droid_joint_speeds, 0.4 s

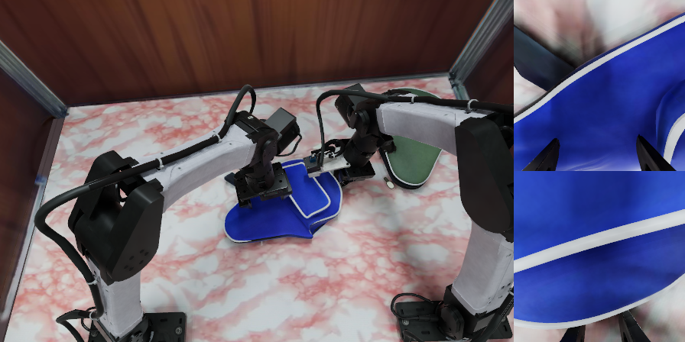R joints 20 116 74 -49 -14 -80, 319 -148 16, -9 24 -97, 98 18 -5, 28. L joints -43 119 89 -62 7 -56, 260 33 49, -11 -6 -99, 21 -98 4, 69. Camera 0 2 729, 44 6 -89, -3 -100 -9

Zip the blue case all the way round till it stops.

[0.07, 0.29, 0.46, -0.26, 0.10, -0.26, 0.70, 0.00, -0.01, -0.01, 0.01, -0.01, 0.00, 0.24]
